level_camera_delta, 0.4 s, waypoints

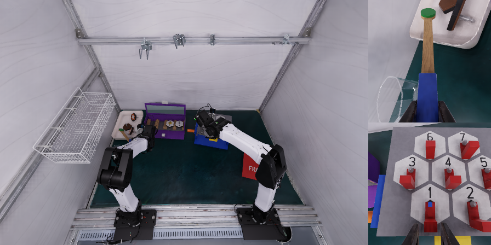R 145 681 543, 15 74 65, 97 1 -23, 25. L -321 784 513, -72 58 39, 69 62 36, 20. Camera 887, 0 75 66, 100 0 0

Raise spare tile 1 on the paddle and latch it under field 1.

R500500500500500500499 L577487456548529467489
